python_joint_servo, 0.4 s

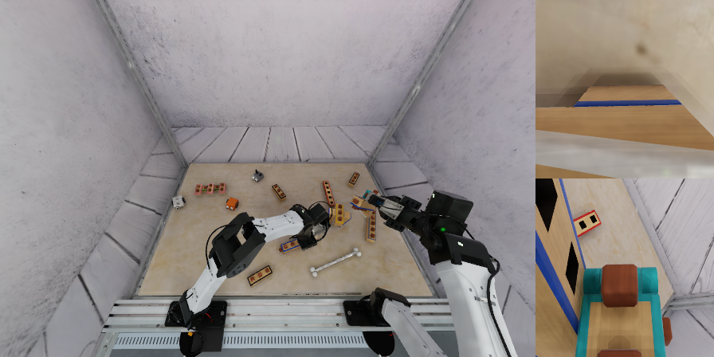R joints -17 49 54 -39 -22 -74, 283 -325 283, 84 12 -53, 52 -43 74, 31. L joints -57 127 95 -43 4 14, 255 -103 23, 8 -24 -97, -94 -33 0, 57. Camera -43 62 784, 65 0 -76, 0 -100 0
right.servo_j([-0.298, 0.851, 0.945, -0.687, -0.389, -1.289])
right.gripper.move(0.031)
left.servo_j([-0.992, 2.223, 1.663, -0.753, 0.064, 0.236])
left.gripper.move(0.057)

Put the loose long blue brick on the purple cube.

right.gripper.move(0.000)
left.servo_j([-0.992, 2.223, 1.660, -0.749, 0.063, 0.236])
left.gripper.move(0.000)
